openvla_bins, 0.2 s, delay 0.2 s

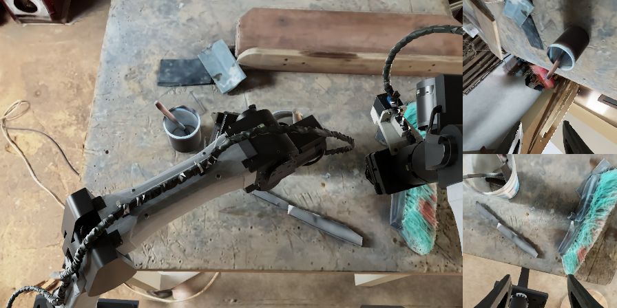R 261 27 658, -3 12 99, 96 -26 6, 58. L -32 -46 702, -43 -38 82, -30 92 27, 42. Camera 864, 0 -40 -92

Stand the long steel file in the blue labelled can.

104 143 152 110 123 89 161 97 125 118 129 146 85 118
